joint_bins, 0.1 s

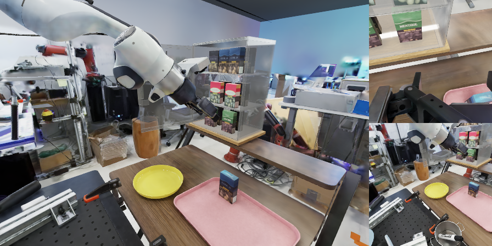R joints 84 53 -73 -126 118 164 115, 644 32 260, 73 -15 -67, -20 -98 1, 86. Camera 230 -364 427, 58 75 -32, 79 -61 0

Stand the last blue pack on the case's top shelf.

127 129 129 127 132 126 123 255
